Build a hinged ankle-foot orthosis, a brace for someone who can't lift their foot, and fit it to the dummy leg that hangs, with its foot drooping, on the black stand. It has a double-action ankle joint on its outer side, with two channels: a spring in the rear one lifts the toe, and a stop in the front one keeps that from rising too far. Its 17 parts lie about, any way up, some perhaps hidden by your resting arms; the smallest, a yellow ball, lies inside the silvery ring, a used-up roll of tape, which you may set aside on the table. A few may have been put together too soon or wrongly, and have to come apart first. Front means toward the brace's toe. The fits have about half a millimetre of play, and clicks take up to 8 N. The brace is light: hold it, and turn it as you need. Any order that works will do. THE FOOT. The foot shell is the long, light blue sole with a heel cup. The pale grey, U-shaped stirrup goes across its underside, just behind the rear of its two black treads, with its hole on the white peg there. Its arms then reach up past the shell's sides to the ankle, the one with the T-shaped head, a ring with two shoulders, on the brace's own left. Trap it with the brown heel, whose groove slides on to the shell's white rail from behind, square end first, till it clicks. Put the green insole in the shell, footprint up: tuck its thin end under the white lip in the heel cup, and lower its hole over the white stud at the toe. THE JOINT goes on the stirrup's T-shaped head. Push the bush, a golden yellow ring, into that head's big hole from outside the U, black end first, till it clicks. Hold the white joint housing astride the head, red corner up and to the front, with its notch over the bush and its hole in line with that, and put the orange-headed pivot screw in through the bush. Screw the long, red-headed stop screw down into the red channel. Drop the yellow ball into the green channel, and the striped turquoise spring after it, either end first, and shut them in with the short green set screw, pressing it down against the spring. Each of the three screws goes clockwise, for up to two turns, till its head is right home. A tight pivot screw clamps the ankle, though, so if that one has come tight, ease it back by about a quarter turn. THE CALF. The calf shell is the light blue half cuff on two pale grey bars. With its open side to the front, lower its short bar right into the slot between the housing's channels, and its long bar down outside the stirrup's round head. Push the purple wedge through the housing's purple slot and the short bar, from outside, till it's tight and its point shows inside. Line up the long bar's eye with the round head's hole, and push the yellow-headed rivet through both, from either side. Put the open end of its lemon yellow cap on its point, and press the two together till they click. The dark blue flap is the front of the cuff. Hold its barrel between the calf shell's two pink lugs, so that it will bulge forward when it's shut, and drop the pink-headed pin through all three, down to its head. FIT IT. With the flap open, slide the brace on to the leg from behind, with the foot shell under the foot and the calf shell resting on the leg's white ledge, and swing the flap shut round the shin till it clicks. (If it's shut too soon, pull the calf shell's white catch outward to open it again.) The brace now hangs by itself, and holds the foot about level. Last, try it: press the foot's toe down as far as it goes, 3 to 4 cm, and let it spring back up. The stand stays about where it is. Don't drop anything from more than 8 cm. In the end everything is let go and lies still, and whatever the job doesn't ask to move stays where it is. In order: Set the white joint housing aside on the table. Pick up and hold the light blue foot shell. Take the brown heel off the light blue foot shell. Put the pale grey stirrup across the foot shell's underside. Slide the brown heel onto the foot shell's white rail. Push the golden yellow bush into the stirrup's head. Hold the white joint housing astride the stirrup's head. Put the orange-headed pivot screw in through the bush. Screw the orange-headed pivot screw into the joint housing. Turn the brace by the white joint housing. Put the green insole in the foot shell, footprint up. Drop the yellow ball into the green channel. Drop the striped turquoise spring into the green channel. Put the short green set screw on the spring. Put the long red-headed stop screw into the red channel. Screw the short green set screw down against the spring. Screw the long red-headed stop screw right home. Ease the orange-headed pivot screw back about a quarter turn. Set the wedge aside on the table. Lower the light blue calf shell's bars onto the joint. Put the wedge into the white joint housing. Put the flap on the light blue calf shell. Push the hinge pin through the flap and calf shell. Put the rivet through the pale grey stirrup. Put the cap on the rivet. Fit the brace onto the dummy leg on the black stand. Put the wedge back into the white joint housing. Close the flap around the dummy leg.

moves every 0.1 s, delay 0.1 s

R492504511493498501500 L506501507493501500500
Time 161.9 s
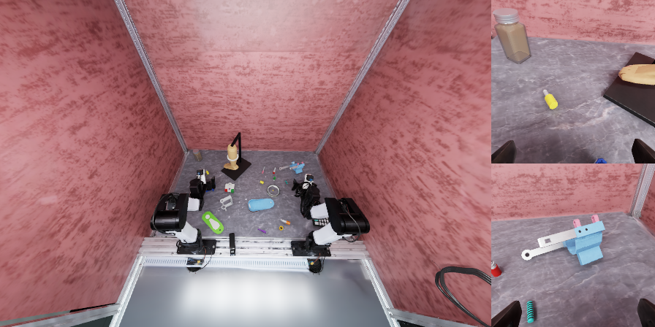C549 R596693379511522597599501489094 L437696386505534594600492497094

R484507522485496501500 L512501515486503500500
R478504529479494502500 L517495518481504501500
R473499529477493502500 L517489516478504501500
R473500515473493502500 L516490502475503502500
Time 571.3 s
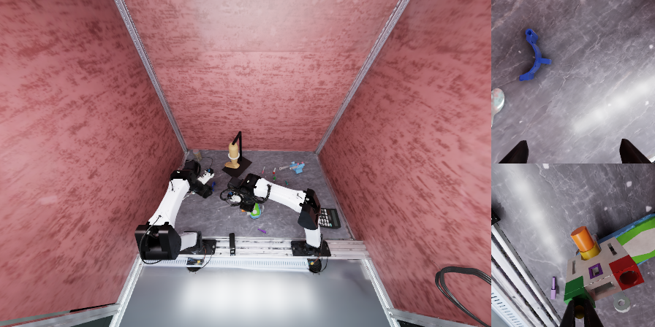C549 R505689327498600497534503594009 L445680350519594527585498447074

R501501500500500500507
hold
hold
hold
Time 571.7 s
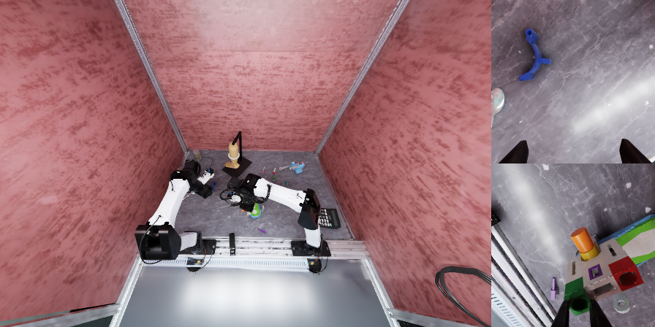C549 R505689327498600498534503594017 L445680350519594527585498447074

hold
R502501499
R502501499
R502494500
R502486501
R502479502
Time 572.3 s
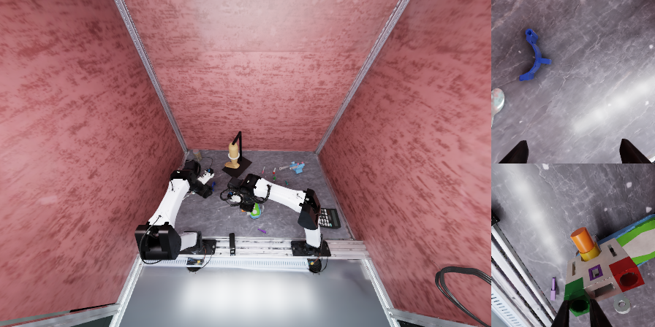C549 R505689327498600497534503594017 L445680350519594527585498447074

R501474503
R501481501
R503491500
R504498500499500497500
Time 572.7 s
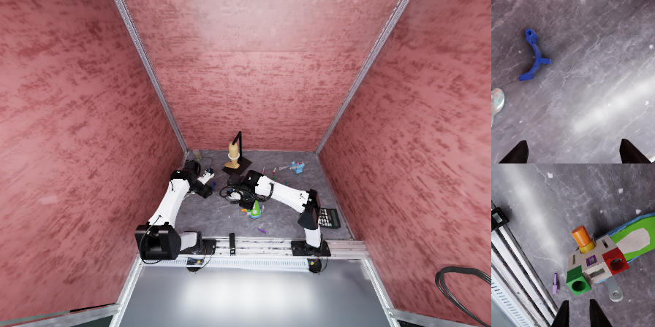C549 R504682327496600498534503594017 L445680350519594527585498447074

R502499501
R501499501
R500498502
R500498502
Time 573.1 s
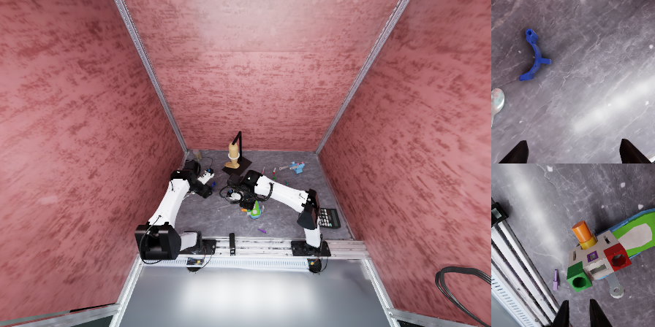C549 R505683327498600497534503594017 L445680350519594527585498447074

R500498502
hold
hold
hold
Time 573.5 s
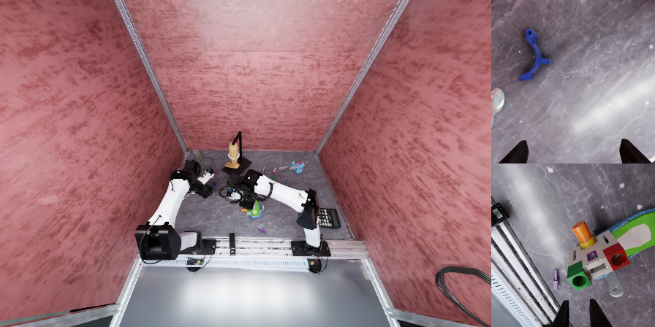C549 R505682327498600497534503594017 L445680350519594527585498447074

hold
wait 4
R511505509503505503513
R522510517506509505513
R522508515505509505507
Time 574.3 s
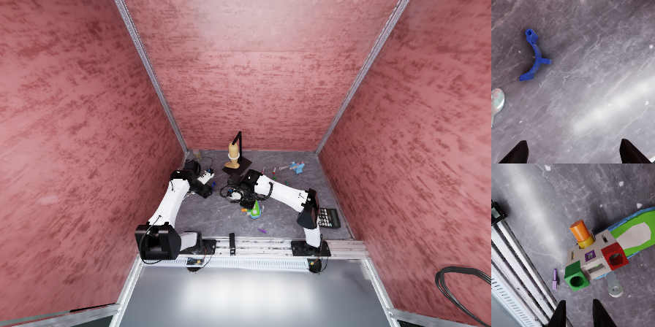C549 R508686328499600497537503593029 L445680350519594527585498447074

R521501520509510509500
R518500524512511513500
R523505523511512511500
R525505527512513511500
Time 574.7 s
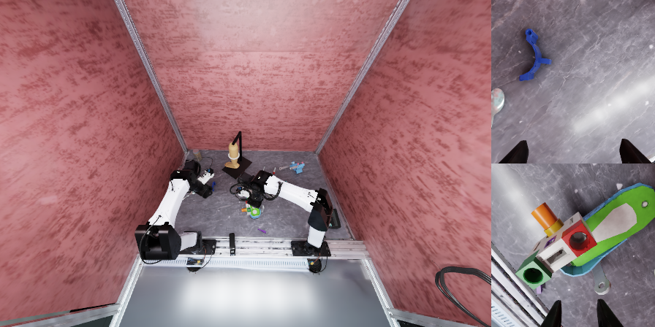C549 R519689333495600503547500588029 L445680350519594527585498447074

R523506530514514512500
R522506527513513512500
R523505529514513512500
R522505531515513513500
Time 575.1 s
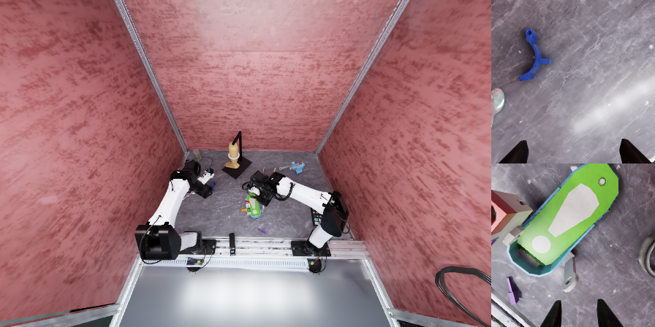C549 R529693341489599513558496581029 L445680350519594527585498447074

R521505529514512512500
R523505530514513512500
R522505532515513512500
R522504530514512511500
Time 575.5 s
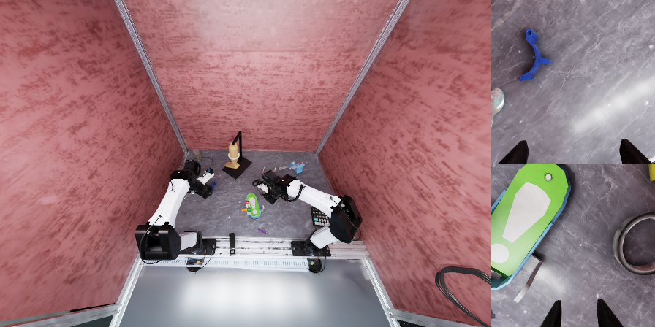C549 R539697348485596523570494571029 L445680350519594527585498447074

R522504531515511511500
R523503532516511512500
R521503530516510511500
R522502531516511511500
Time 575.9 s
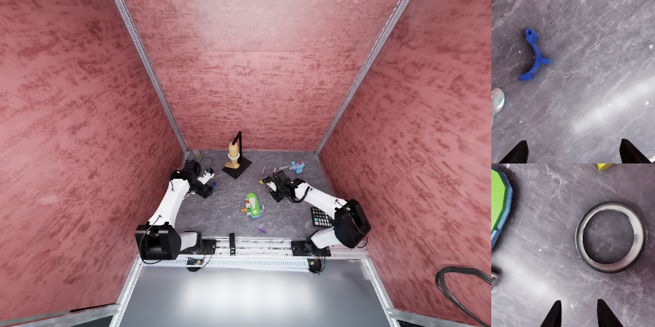C549 R551702355484593534580492559029 L445680350519594527585498447074

R521501533517510512500
R520500532516510512500
R520500533517510512500
R520498534518510512500
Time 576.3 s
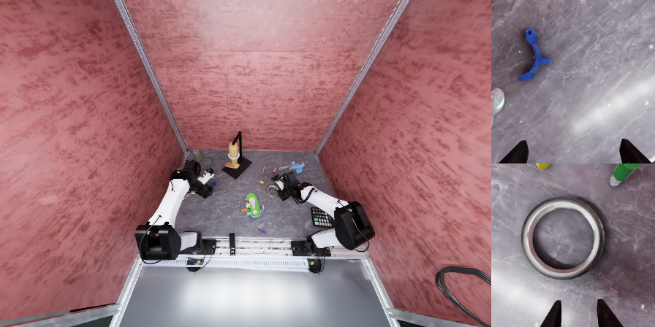C549 R561706362484588544588492547029 L445680350519594527585498447074

R519499533517509512500
R520499533517509511500
R518500532517508511500
R516501529515507510500
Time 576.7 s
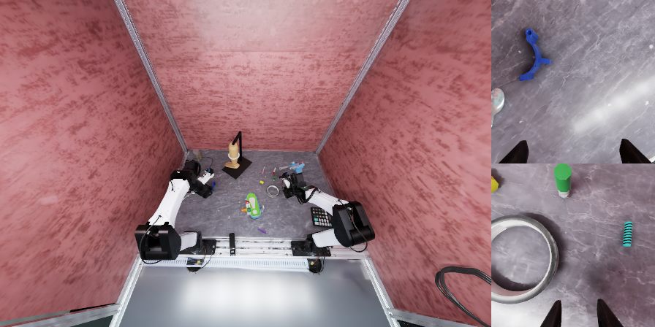C549 R571709370485582555594495534029 L445680350519594527585498447074

R512498525514505508500
R507495523513504507500
R505494520513504507500
R505495517511503506500
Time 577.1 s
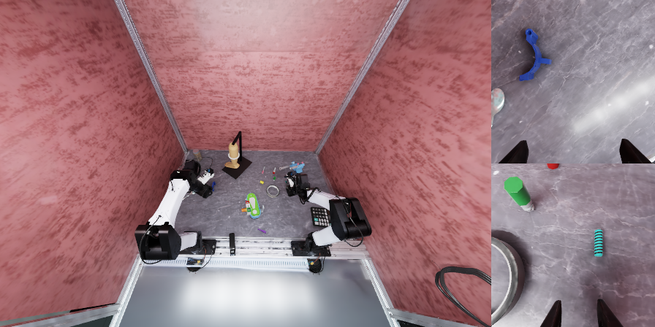C549 R577711375485577562596496527029 L445680350519594527585498447074

R504496514510503506500
R503494513509503506500
R502494512509502506500
R502495511508503505500
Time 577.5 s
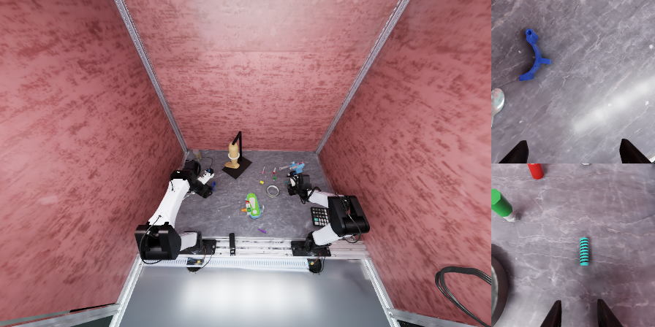C549 R579712377486575565597497524029 L445680350519594527585498447074

R502496510508503505500
R500496508507502505500
R499494507507501504500
R497493506506500504500
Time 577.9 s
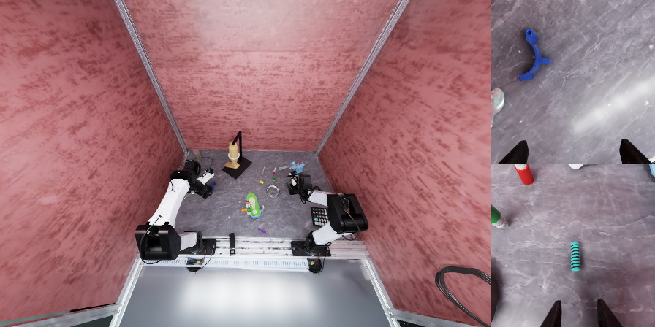C549 R581713379487573567598498521029 L445680350519594527585498447074

R496493505506500503500
R496494504506500503500
R497494504506500503500
R497494504505500503500
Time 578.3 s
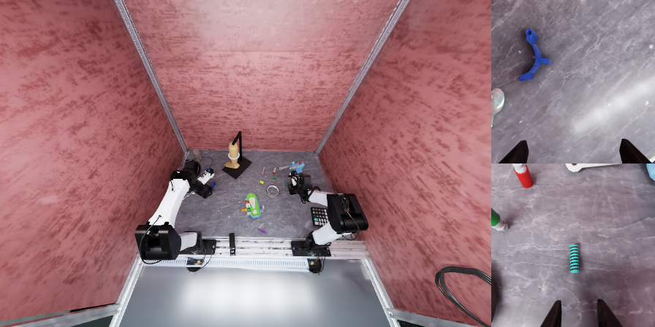C549 R581713379486572568598499521029 L445680350519594527585498447074

R497493505504500502500
R498493504503500501500
R499496502
R500497501
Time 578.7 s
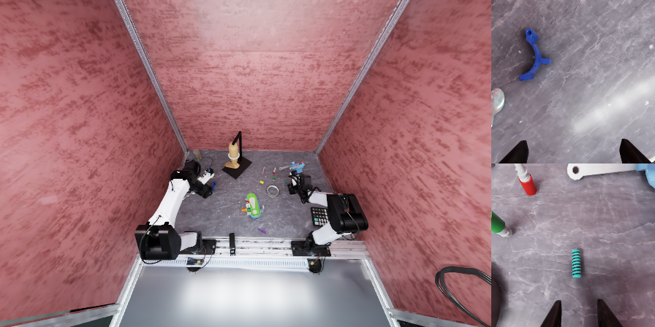C549 R580712380485570570598500521029 L445680350519594527585498447074

R500498500
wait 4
R498504505
R496510509500499500500
R494513512
R495515513
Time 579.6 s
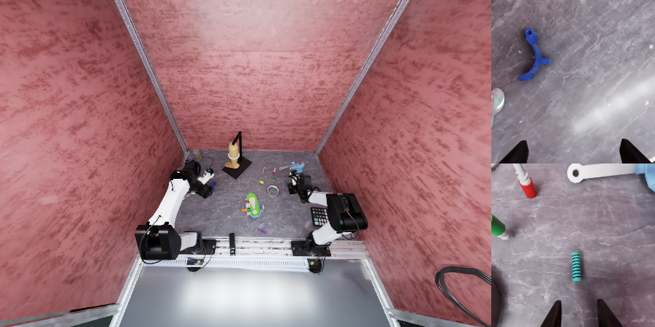C549 R580714381485570570598500521029 L445680350519594527585498447074

R495507513
R495502515503499500500
R495500516503499500500
R495503516
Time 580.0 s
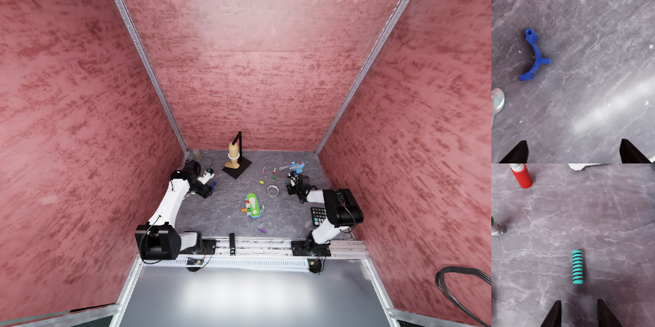C549 R580717382484570569598500522029 L445680350519594527585498447074

R494505515
R494506515
R495504513
R496502511
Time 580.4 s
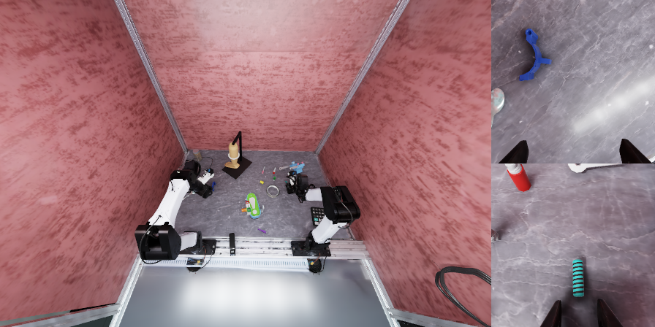C549 R579719384484570569598500522029 L445680350519594527585498447074

R497500509
R497499509
R497500508
R497500508
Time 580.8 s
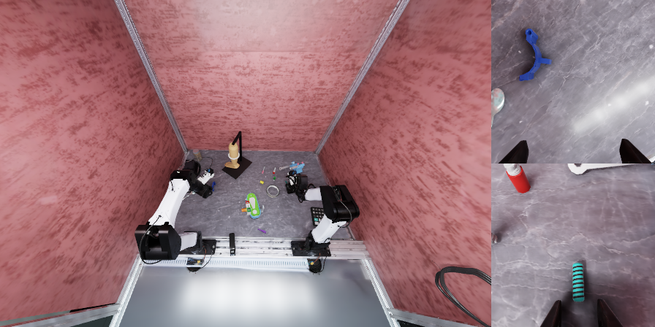C549 R579718385484570570597500522029 L445680350519594527585498447074

R497501506
R499501503
hold
hold
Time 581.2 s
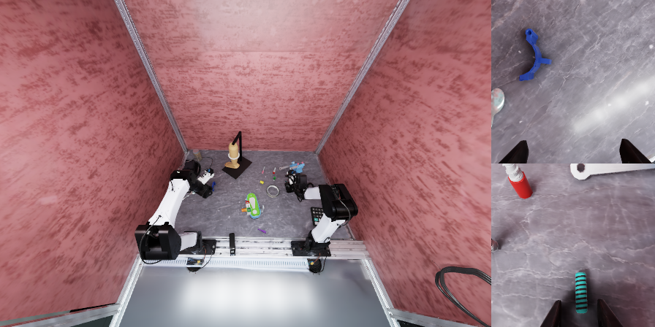C549 R578719386483570570597500523029 L445680350519594527585498447074

R501500501501500500471
R501500500501500500471
R501500500500500500489
R501501499500500500494
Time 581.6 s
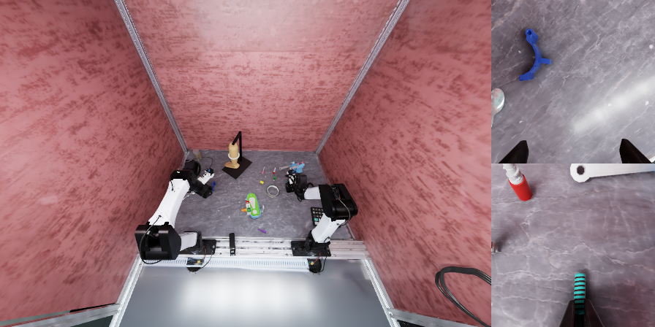C549 R578718387483569571597500523008 L445680350519594527585498447074

R501501499499500500494
R501501499499500500494
hold
hold
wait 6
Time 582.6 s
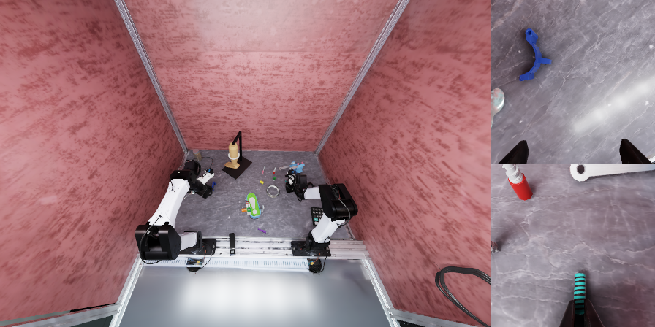C549 R578718387483569570597500523008 L445680350519594527585498447074

R497487498500498498494
R494474496500497497494
R485469492500491491494
R476466490501486486494
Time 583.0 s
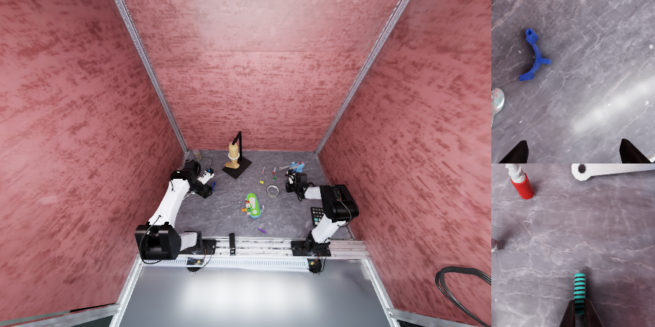C549 R577714386483570569597499525008 L445680350519594527585498447074

R471472487500482482494
R473479484498481480494
R476482483497481479494
R477480483498481479494
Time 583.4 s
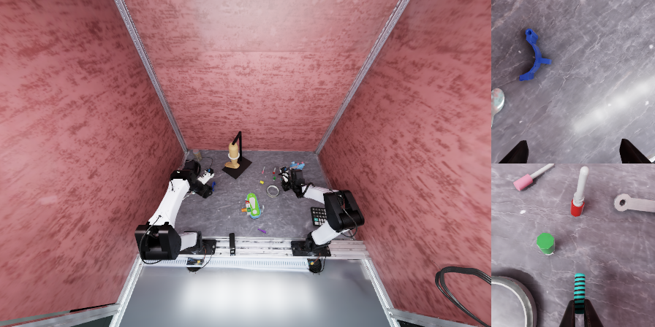C549 R565706384480573565588485545008 L445680350519594527585498447074

R477478483499481478494
R477478483499481478494
R478477483499481478494
R479478483499482478494
